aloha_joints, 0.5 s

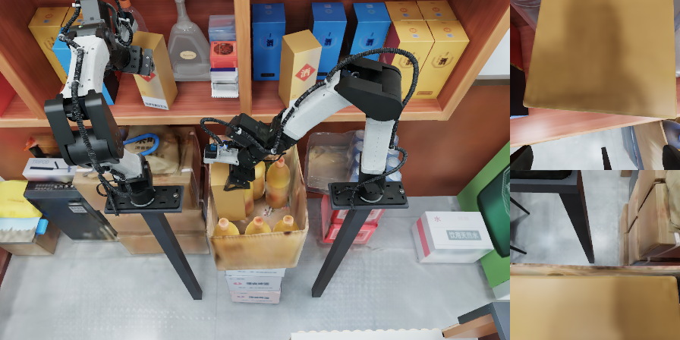R joints 77 100 45 1 -9 -11, 59 82 15, -3 60 -80, 100 4 -1, 78. L joints 10 66 63 -51 12 16, 304 327 208, 60 -11 -79, -17 -98 1, 93. Camera -482 6 868, 55 0 -84, -2 -100 -1
[0.177, 1.152, 1.097, -0.883, 0.217, 0.277, 0.99, 1.352, 1.741, 0.785, 0.012, -0.156, -0.201, 0.83]

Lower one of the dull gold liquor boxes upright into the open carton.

[0.177, 1.152, 1.097, -0.883, 0.217, 0.277, 1.00, 1.363, 1.966, 0.707, 0.540, -0.214, -0.197, 0.40]
